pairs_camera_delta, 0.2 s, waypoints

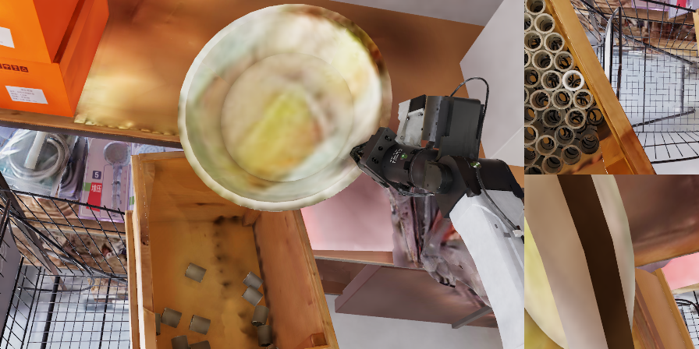R 161 -33 766, -44 -17 88, 73 50 47, 14. L -438 56 518, -16 12 98, 99 3 15, 92. Camera 720, 16 -54 -83

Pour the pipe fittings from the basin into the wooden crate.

R: position x=-15 y=-8 z=+14 rotation rx=-9.1 ry=-7.7 rz=+8.7 grip=-14 | L: position x=+0 y=+0 z=+0 rotation rx=+0.1 ry=+0.0 rz=+0.0
